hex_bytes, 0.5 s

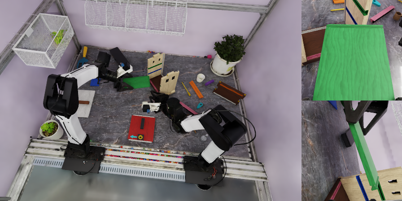R 24 756 470, -61 19 77, 19 -90 38, 31. L -95 746 548, 85 53 5, 10 -7 -99, 78. Camera 888, 2 87 50, 100 -2 0

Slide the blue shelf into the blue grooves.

9118158F87A78BB506A4580080080080080080094D
